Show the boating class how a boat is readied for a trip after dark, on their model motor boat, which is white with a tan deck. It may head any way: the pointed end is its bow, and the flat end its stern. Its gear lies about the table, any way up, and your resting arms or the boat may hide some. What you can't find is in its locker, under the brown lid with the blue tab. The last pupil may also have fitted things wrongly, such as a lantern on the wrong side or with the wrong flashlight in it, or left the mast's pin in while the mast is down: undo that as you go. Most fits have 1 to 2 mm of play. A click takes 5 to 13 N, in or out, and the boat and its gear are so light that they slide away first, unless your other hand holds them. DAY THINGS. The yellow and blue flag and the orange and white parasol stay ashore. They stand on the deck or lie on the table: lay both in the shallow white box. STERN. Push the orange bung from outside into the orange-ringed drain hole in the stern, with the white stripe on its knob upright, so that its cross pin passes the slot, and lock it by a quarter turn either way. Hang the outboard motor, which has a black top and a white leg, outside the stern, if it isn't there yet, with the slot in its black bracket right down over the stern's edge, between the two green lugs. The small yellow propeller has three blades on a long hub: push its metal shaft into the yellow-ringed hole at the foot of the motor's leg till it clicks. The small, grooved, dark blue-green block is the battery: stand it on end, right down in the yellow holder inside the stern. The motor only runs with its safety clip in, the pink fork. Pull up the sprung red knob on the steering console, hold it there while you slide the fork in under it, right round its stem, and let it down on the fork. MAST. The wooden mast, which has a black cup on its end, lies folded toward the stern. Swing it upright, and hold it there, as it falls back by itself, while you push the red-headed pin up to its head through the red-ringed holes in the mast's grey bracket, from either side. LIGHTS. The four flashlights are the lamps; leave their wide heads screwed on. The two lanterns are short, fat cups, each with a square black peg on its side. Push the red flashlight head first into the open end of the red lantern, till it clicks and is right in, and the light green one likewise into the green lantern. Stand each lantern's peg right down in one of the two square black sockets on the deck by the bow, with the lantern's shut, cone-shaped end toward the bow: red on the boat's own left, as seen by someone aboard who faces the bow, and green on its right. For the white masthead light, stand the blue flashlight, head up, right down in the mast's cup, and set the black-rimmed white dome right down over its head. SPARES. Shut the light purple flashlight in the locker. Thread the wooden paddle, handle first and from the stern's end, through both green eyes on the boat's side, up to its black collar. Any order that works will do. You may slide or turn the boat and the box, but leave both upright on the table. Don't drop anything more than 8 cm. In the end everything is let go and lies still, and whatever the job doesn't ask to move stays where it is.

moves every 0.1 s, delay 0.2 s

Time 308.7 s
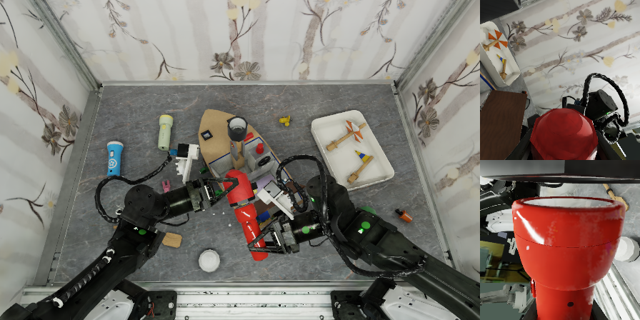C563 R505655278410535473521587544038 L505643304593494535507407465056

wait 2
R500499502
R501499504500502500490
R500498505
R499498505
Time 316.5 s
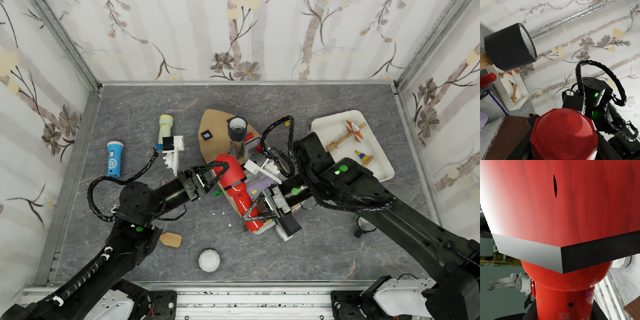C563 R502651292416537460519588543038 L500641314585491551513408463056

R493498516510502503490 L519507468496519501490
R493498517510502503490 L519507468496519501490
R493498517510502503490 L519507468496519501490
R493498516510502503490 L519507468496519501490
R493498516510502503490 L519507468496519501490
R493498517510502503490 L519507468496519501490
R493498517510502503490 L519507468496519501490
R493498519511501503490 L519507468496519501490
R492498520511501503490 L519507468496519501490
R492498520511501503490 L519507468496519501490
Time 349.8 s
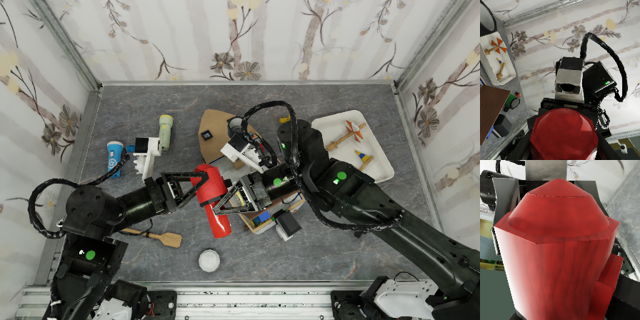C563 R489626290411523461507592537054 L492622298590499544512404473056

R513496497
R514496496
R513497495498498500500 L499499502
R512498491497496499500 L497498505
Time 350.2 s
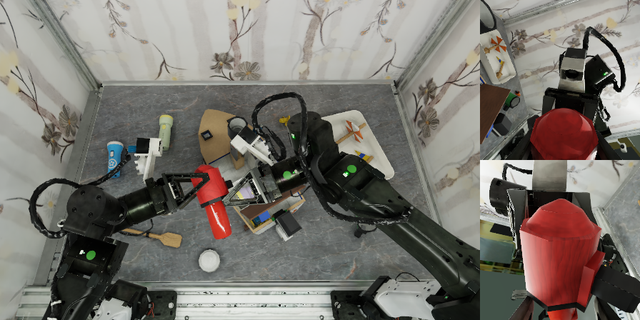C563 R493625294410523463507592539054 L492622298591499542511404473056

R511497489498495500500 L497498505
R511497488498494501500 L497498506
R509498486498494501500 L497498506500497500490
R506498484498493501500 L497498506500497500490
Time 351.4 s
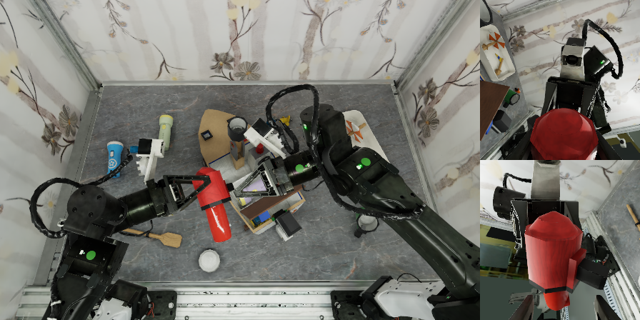C563 R498624297409524466509591539054 L492622297591499541511404473056

R500502495
R500502499
R500502501
R499502502
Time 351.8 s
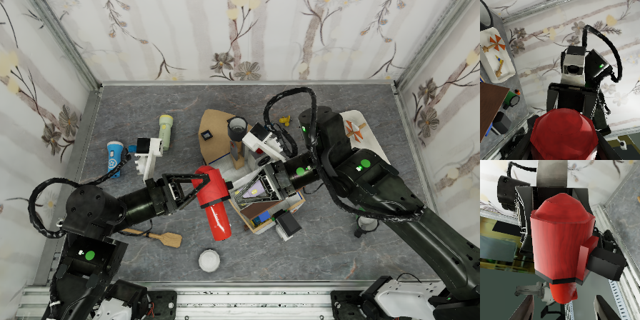C563 R498624293411522461506592538054 L492621297591499542512404473056

R499502502
R499501502
R499500502
R499500502
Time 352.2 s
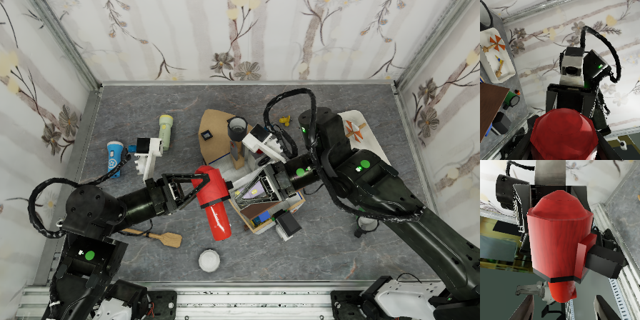C563 R498624293411522461506593537054 L492621297591499542512405473056

R499500502
hold
hold
hold
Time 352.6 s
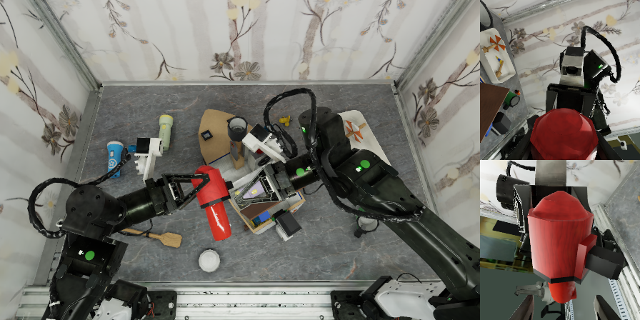C563 R498624293411522461506592538054 L492621297591499542512405473056

L490505510496498503490
L479509520493497507490
L474513526490496509490
L478521527487499511490
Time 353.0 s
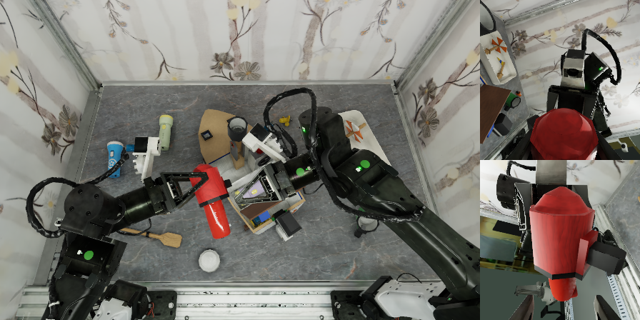C563 R498624293410522461506592538054 L490621300589500545514405473056

L483528525484501511490
L485530523484501511490
L487531524484500511490
L489532525485500511490
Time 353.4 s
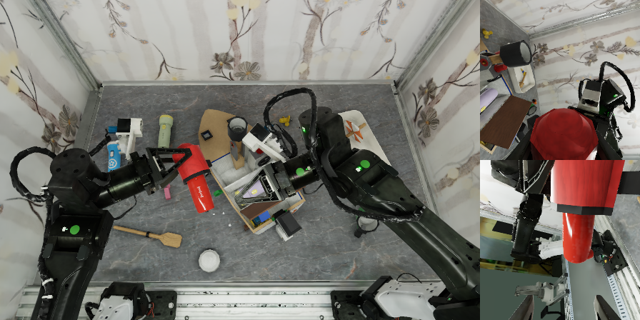C563 R498624294410522461506592538054 L482624313584514552526405485056

L490529526486500510490
L491532530486498511490
L493533531485497511490
L495533531485497511490
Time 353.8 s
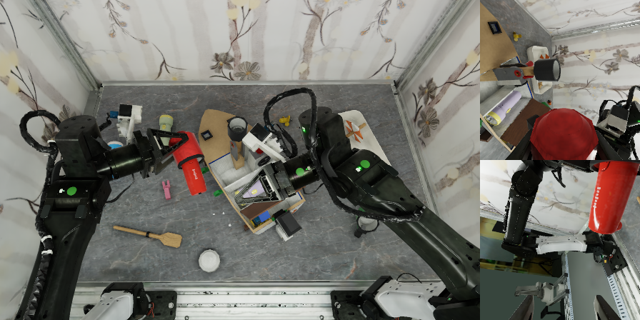C563 R498624294410522462506592538054 L478631324580530551536407498056

L498533532486497510490
L500533532486496510490
L503533531486497509490
L505532531486497509490
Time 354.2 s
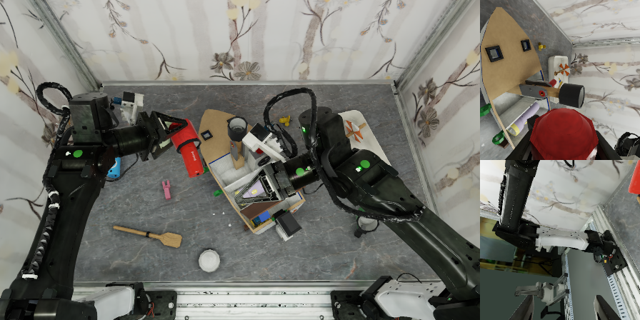C563 R498624294410522462506592538054 L475639338573545551546412511056

L506532532486497509490
L507533531486496509490
L509534529486496508490
L509533525487496507490
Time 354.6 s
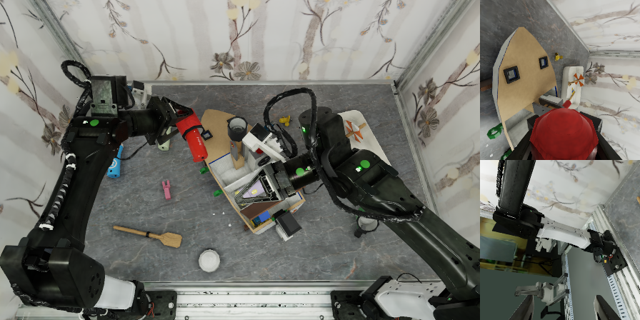C563 R498624294410522462506592538054 L476647352566557549554419522056

L509531521487497506490
L508527515488497504490
L508526508489498503490
L507525502490498501490
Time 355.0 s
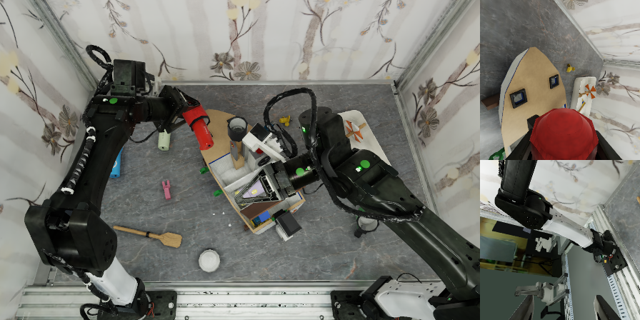C563 R498624294410522462506592538054 L478654363559565547560425529056

L507524499491499501490
L507522499492499500490
L508520499493499500490
L508518499493500499490
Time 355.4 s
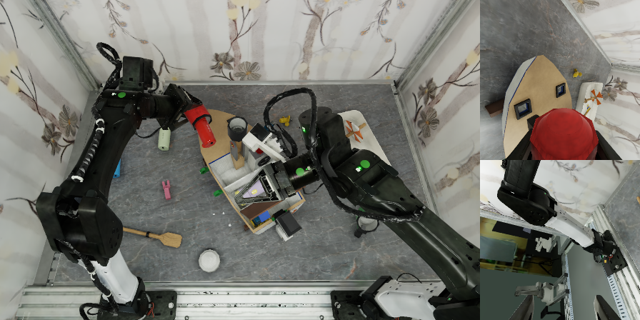C563 R498624294410522462506592538054 L478659366556569546561428533056

L509517500494500499490
L509518501494500499490
L508515499495500499490
L508512498495500498490
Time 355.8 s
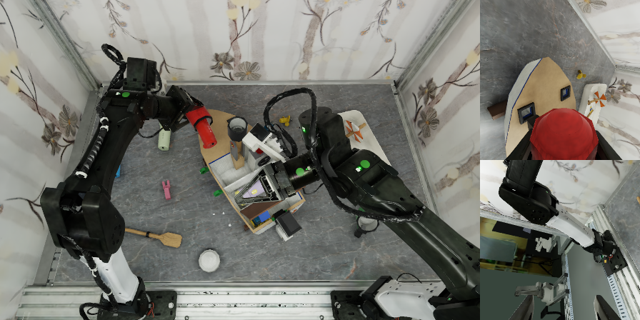C563 R498624294410522462506592538054 L478662367555571545562430535056

L507509498496500498490
L507509497496500498490
L507509497496500498490
L507510497495500498490
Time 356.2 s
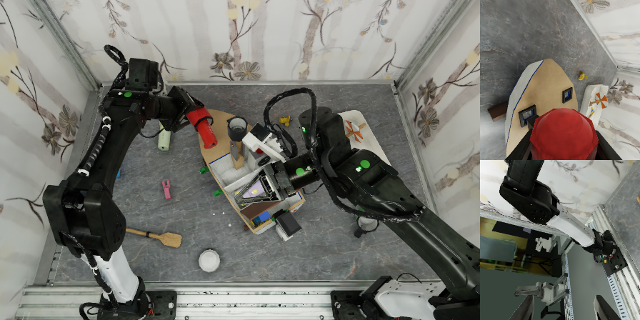C563 R498624294410522462506592538054 L479663367554571544562430536056

L507510496495501498490
L505509496496501499490
L503505496497501499490
L502501496
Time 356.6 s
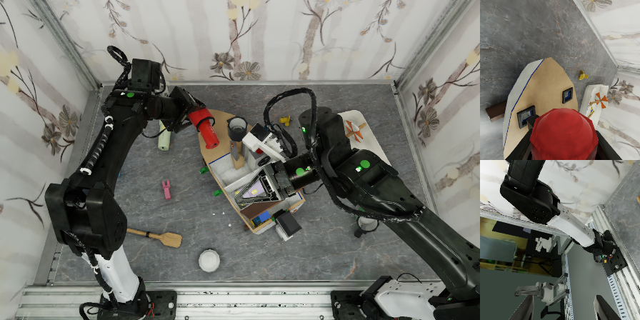C563 R498624294410522462506592538054 L480664368555572543562431538056

L501501496
L501501497
L501501497
L501501498
hold
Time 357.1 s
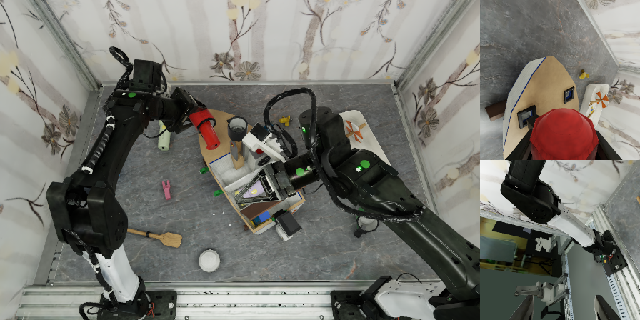C563 R498624294410522462506592538054 L480665367555572542561431538056

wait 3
L501504501
L502508502498500500490
L502510502
L502511502
L501508502
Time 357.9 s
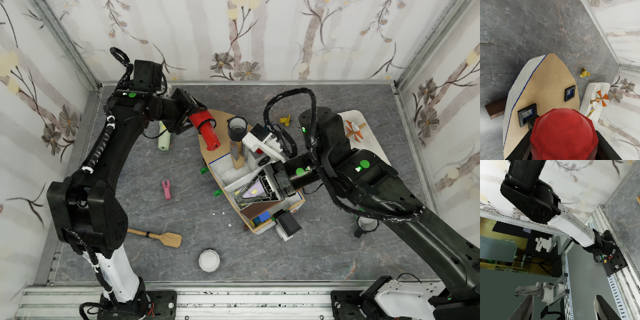C563 R498624294410522462506592538054 L481666367556573541561431539056

L501506502499500500490
L501507503
L501508503
L500509502502500500490
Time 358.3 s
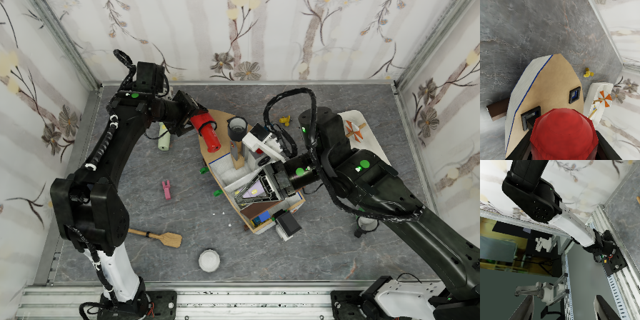C563 R498624294410522462506592538054 L481669367555574539561432540056

L500510501504499501490
L499510500505499501490
L499505500505499501490
L499498500506499500490
